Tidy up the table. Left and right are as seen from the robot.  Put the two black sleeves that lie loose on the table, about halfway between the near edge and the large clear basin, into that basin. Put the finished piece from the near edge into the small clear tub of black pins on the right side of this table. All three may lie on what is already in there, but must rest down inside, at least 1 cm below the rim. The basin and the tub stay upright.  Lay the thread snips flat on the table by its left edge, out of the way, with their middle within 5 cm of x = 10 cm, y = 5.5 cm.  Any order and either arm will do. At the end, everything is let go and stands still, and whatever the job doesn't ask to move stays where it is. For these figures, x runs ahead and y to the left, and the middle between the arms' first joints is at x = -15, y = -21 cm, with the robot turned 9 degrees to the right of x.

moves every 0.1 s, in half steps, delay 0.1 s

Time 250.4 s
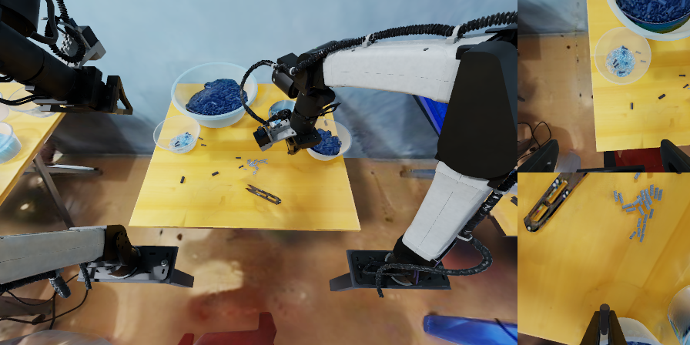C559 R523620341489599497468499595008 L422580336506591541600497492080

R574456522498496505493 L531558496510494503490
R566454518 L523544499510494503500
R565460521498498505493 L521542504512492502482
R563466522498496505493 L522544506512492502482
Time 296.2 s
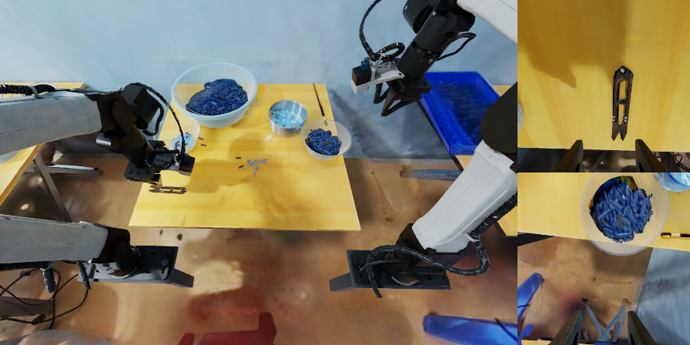C559 R573594352486599499491500600041 L433622325503600507493507401050

L492410469484500504500
L491446467484500504500
L492470471486498503500
L493486477488498503500
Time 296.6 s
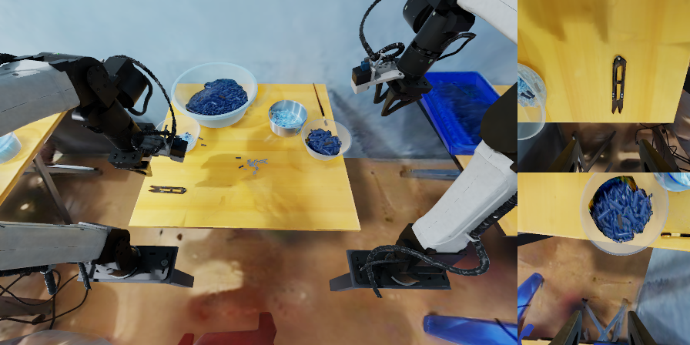C559 R573594352486599499491500600041 L432612323502600504493504400053

L495488487493498503500
L497488493
L498488496
L497488497
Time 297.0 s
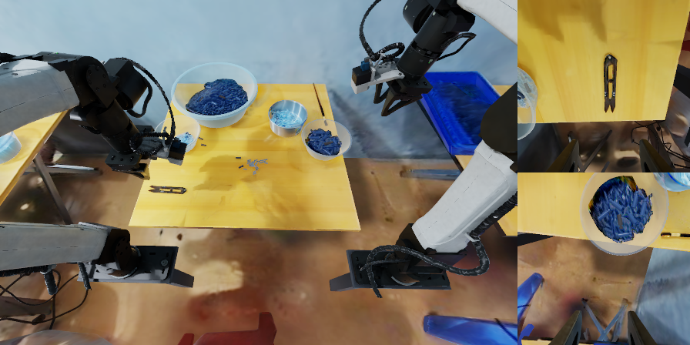C559 R573594352486599499491500600041 L432612321502600502493502400053

L497488497
L497488497
L497488497
L498488496
L499490498
L499494498
L499496498
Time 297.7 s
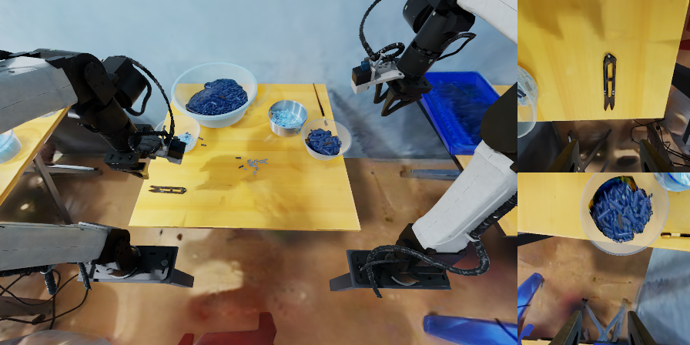C559 R573594352486599499491500600041 L432611321501600501493501400053

L499496498
L500496500
L500496500
L500496500
L500496500
L500496500
L500496500
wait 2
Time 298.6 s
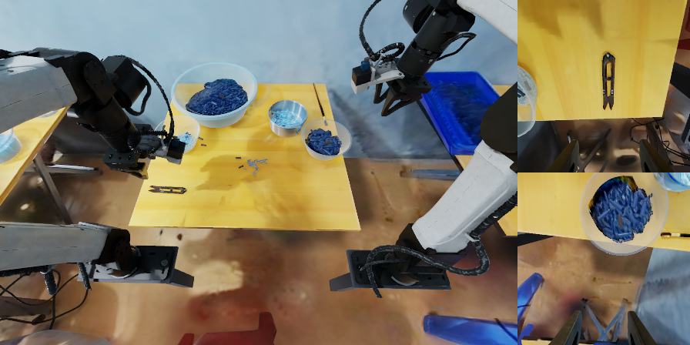C559 R573594352486599499491500600041 L432611321501600501493501400053

hold
hold
hold
hold
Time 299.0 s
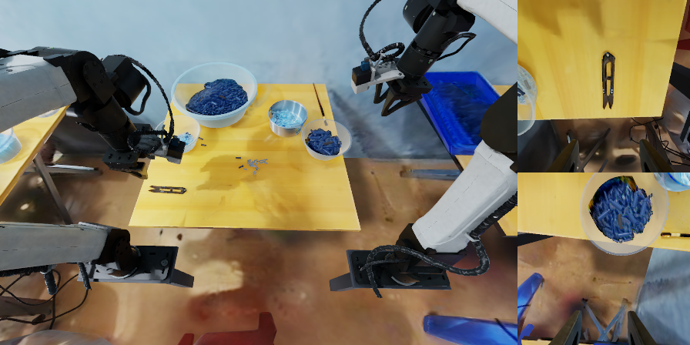C559 R573594352486599499491500600041 L431610321501600501493501400053

hold
hold
hold
hold
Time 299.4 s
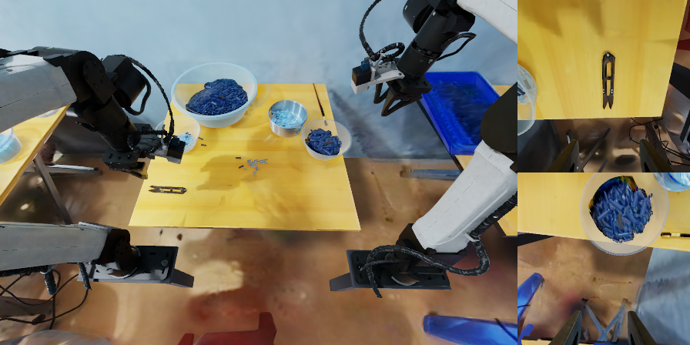C559 R573594352486599499491500600041 L432610321501600501494501400053

hold
hold
hold
hold
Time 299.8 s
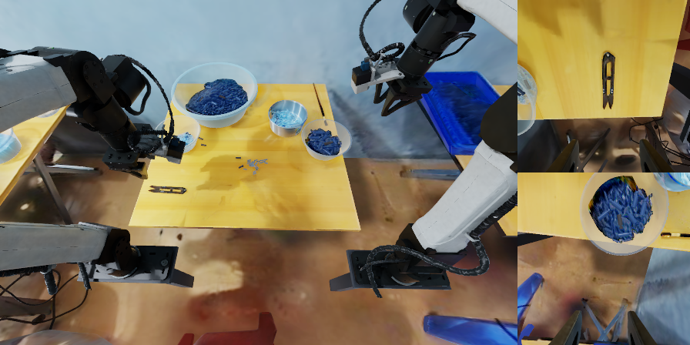C559 R573594352486599499491500600041 L432610321501600501494501400053

hold
hold
hold
hold
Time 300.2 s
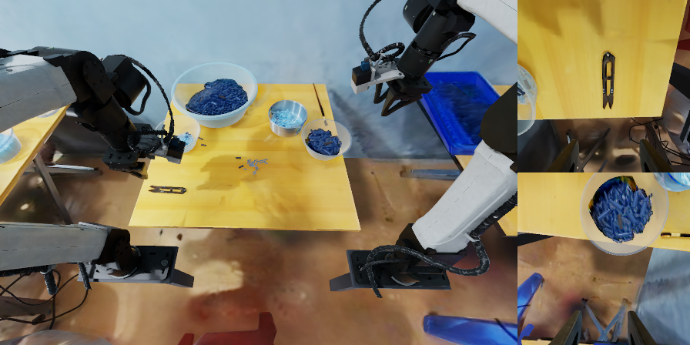C559 R573594352486599499491500600041 L432610321501600501494501400053

done
